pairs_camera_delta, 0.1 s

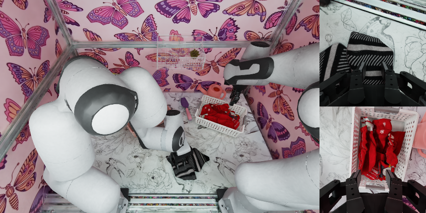R 398 -37 887, 1 64 77, 32 -73 60, 46. L 109 305 850, 17 85 49, -93 30 -19, 30. Camera 890, 0 -64 -77

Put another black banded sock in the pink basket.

R: position x=+0 y=+0 z=+0 grip=-1 | L: position x=+0 y=+0 z=-1 grip=-3
